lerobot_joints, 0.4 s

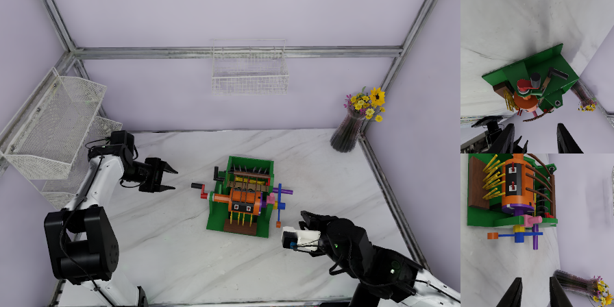R joints 51 35 32 -28 25 -57, 207 -154 200, 80 34 -48, 55 -11 83, 26. L joints 7 97 80 -60 43 -69, 362 229 176, 24 -66 -71, 88 -17 45, 44. Camera -116 60 878, 64 -2 -77, -2 -100 0
{"right_j1.pos": 51.3, "right_j2.pos": 34.7, "right_j3.pos": 31.9, "right_j4.pos": -28.3, "right_j5.pos": 24.5, "right_j6.pos": -56.9, "right_grip.pos": 27, "left_j1.pos": 6.8, "left_j2.pos": 97.3, "left_j3.pos": 80.3, "left_j4.pos": -59.6, "left_j5.pos": 42.9, "left_j6.pos": -68.9, "left_grip.pos": 46}

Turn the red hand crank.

{"done": true}
